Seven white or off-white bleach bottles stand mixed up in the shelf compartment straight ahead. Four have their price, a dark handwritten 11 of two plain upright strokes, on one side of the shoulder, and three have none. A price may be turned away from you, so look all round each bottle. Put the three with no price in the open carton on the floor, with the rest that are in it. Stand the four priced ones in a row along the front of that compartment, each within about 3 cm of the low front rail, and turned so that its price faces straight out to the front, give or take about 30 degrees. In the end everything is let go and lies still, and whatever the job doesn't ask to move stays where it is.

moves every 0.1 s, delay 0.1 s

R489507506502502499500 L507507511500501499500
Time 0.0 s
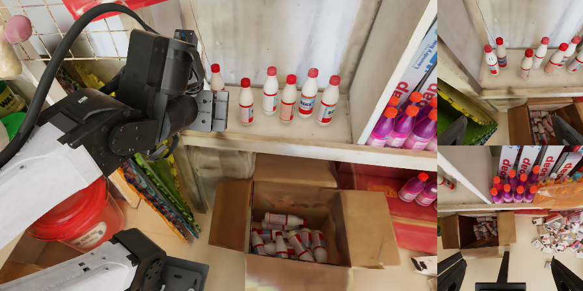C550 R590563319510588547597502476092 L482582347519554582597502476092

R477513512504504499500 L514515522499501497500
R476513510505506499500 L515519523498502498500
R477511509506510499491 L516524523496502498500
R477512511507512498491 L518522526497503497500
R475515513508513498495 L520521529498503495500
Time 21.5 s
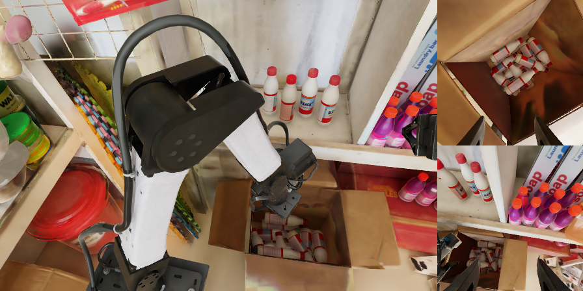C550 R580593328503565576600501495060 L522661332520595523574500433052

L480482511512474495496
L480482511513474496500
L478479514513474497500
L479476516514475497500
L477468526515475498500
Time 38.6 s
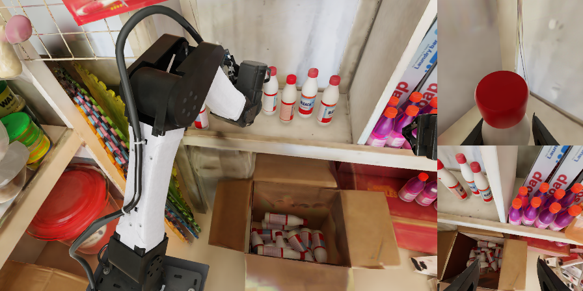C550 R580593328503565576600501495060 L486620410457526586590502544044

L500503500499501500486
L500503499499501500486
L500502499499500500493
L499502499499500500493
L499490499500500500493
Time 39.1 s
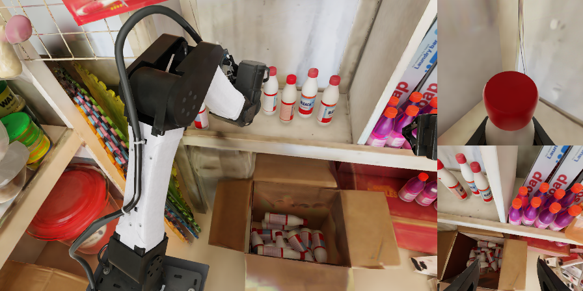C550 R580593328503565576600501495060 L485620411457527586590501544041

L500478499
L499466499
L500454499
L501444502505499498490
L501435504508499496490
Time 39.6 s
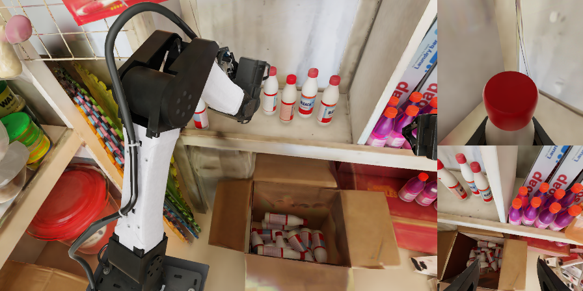C550 R580593328503565576600501495060 L485619409457532584590509542041

L501443504509499496490
L500455503509499496490
L500468502507498497490
L499473501506498498490
L499472501507498497490
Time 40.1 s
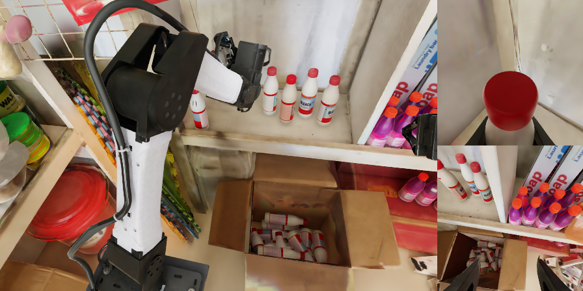C550 R580593328503565576600501495060 L486611410458531585590507542041

L499472501507498497490
L499474501506498497490
L499479501505498498490
L498488500503498499490
L498499498
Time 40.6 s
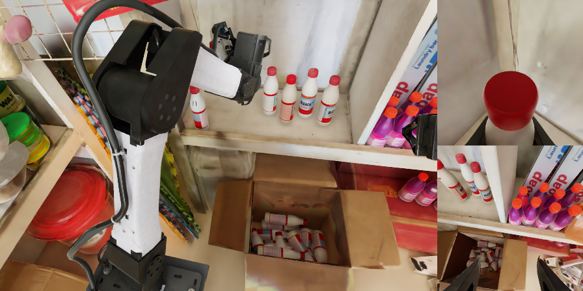C550 R580593328503565576600501495060 L486604411458528587590502543041

L499502499
L500503499
L500503499
L501503499
L501503499
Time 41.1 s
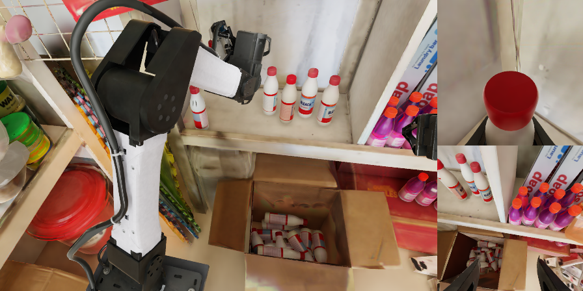C550 R580593328503565576600501495060 L485603411457527586590502544041

L501503500
L500503500
L500503500
L500503500
L503501485497504499490
L506500470495507498490
L505499472495507498490
L511496469496510496490
L513501464493512496490
L512505462492512497490
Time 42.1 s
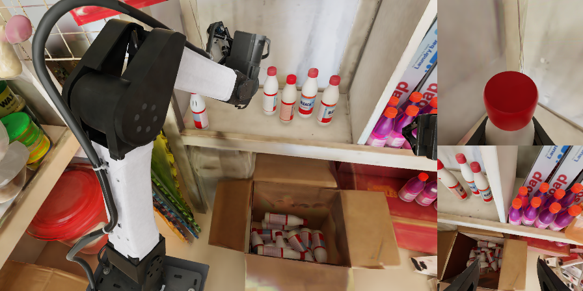C550 R580593328503565576600501495060 L485601402462532587592503540041

L515502462493512495490
L514503459492513495490
L513504461492512496490
L514503461492512496490
L514505459491512496490
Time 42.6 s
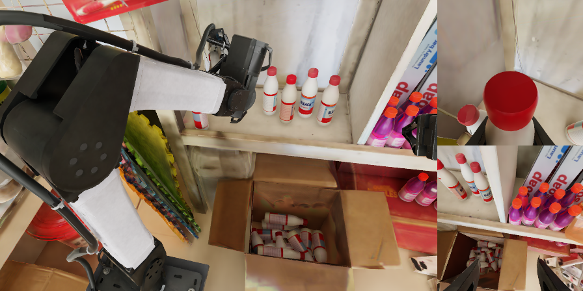C550 R580593328503565576600501495060 L488599386474541587596503527041

L513507461492512497490
L513505461492512496490
L512507458490512497490
L511507461491511497490
L514510461491512497490
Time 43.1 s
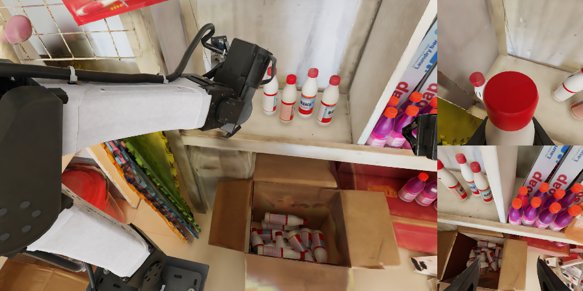C550 R580593328503565576600501495060 L491597370486551585599503514041

L515515458489514498490
L513517465490512499490
L515523469488514499490
L518531468486516500490
L515531473487514500490
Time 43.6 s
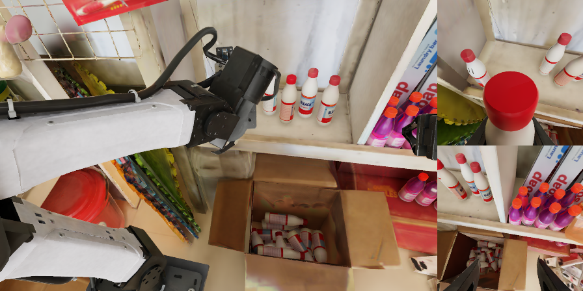C550 R580593328503565576600501495060 L494598358498558581600501501041

L517533472487516501490
L518535470485518502490
L516533472487516503490
L517535473486518504490
L519540472485520505490
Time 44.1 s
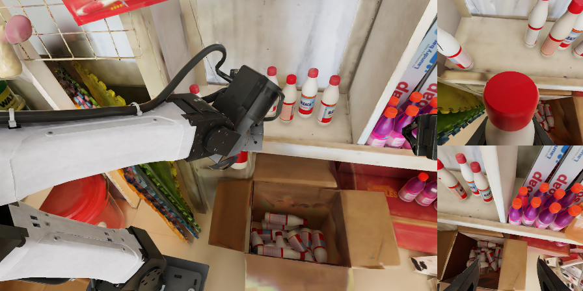C550 R580593328503565576600501495060 L501607348512570571599500483041

L515537475487517505490
L518543477486518506490
L520546479485520507490
L517543481486518507490
L517545480486520508490
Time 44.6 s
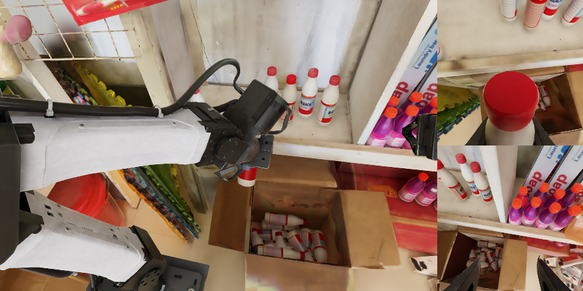C550 R580593328503565576600501495060 L507618343520579558594500467041

L520545480486521507490
L517541481487519507490
L518541480487520507490
L523540482487521506490
L521534484489519506490
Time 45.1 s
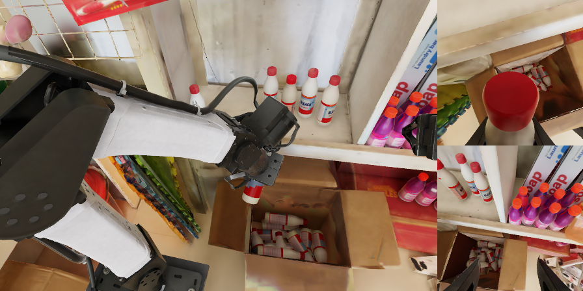C550 R580593328503565576600501495060 L512632339522588541587502450041

L524533486489519505490
L526533487489520505490
L523531488490518505490
L522534485490519506490
L524536485490520506490
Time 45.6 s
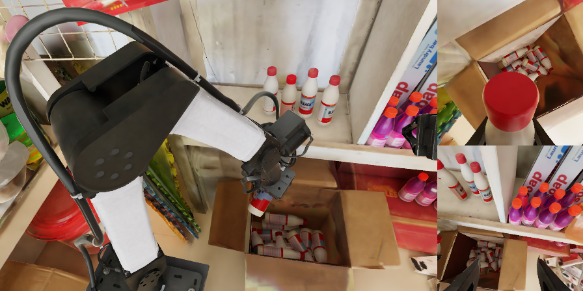C550 R580593328503565576600501495060 L518645336519595527576503435041

L521533486490518506490
L519536484490519507490
L520537484489520508490
L518534484490518507490
L515538484491519507490
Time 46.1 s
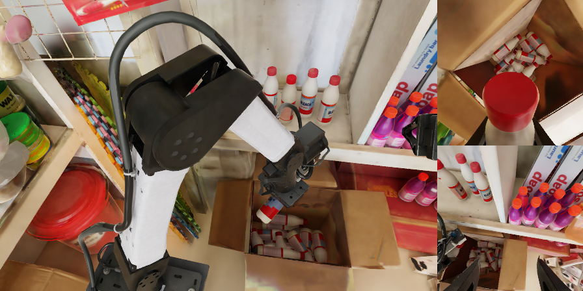C550 R580593328503565576600501495060 L526657334513598514563503422041

L514541486493521506490
L511536487494518505490
L506539489496520504490
L506542494498521501490
L504539494498520501490
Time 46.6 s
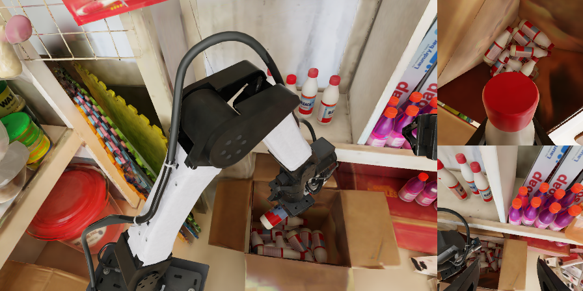C550 R580593328503565576600501495060 L531670333509599510546504412041

L498543492499521503490
L499545495501523501490
L499539495501520501490
L494542494501521504490
L496545497502522503490
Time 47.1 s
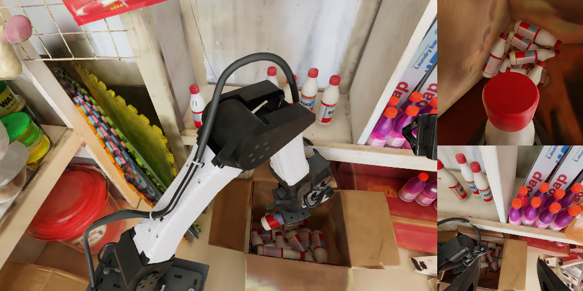C550 R580593328503565576600501495060 L533684334512599512526508404041

L496540497502520503490
L492543496503521505490
L493545499505522505490
L494540499504519505490
L490543497504520507490
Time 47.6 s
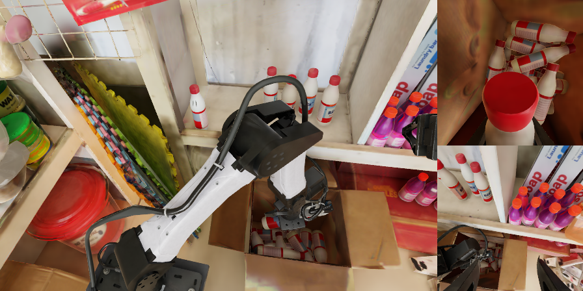C550 R580593328503565576600501495060 L534698336515598516504516401041

L492545499505521506490
L493540498504519505490
L489543495503518507490
L491546496504518507490
L492546496503514506490
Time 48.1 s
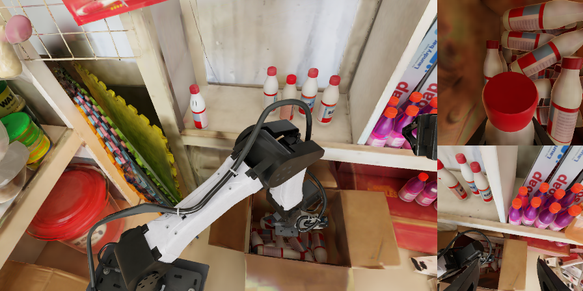C550 R580593328503565576600501495060 L534712339515597521484523404041

L489545492501511506490
L490536490499508504490
L492530491499506503490
L492524491498504502490
L492522490498504502490
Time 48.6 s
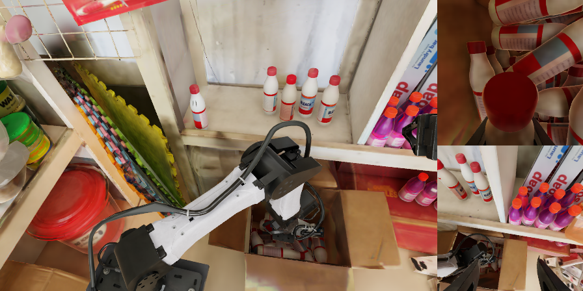C550 R580593328503565576600501495060 L534724340514596523476526407041

L491518489498503502514
L490515489497503503513
L490513489497503503508
L490513488497503503500
L487514486497503503500
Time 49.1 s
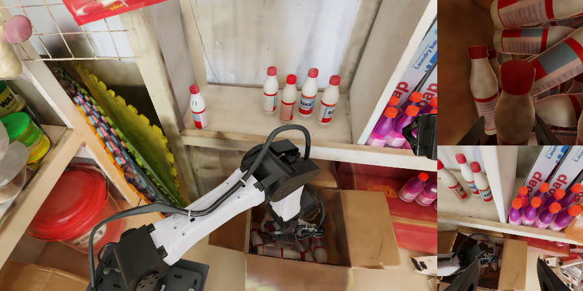C550 R580593328503565576600501495060 L535726341515596524476527407052

L487514486497503503500
L488499487497503503500
L493481490497502502500
L497463492496496499500
L508447497495491495500
